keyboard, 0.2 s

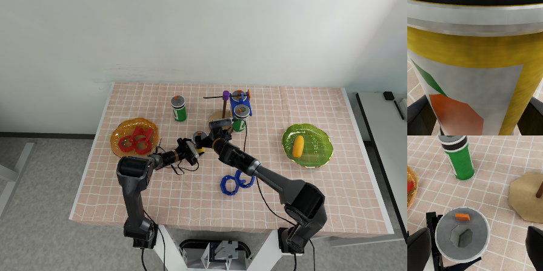R 7 817 458, -31 67 68, 95 13 30, 87. L -41 980 481, 73 45 51, 51 12 -85, 67. Camera 1034, -1 87 49, 100 1 0

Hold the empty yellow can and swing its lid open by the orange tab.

R> a6 r7 s8 e1 L> d6 r3 s1 i1 q1 j1 x41
